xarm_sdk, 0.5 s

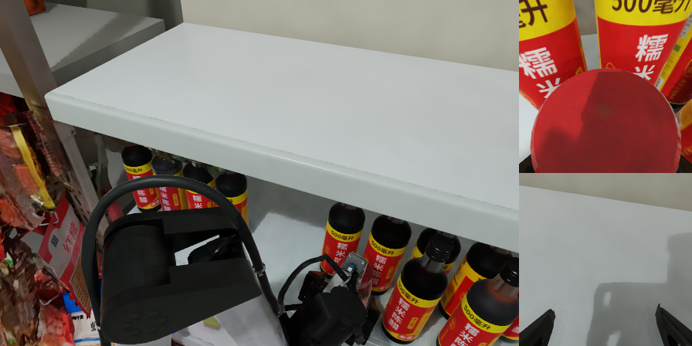R 274 -275 419, 85 -1 -52, 0 -100 1, 92. L 254 -63 53, 84 -39 -38, -44 -90 -4, 87. Camera -132 39 638, 76 12 -64, 16 -99 0
right.set_servo_cartesian([273.7, -275.2, 419.3, 178.4, -58.5, 1.5])
right.set_gripper_position(850)
left.set_servo_cartesian([253.7, -62.7, 52.9, -173.7, -67.4, -32.0])
left.set_gripper_position(809)

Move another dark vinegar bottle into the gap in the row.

right.set_servo_cartesian([273.7, -275.2, 419.3, 178.2, -58.6, 1.6])
left.set_servo_cartesian([253.6, -65.8, 68.0, -178.5, -69.5, -27.8])
left.set_gripper_position(811)
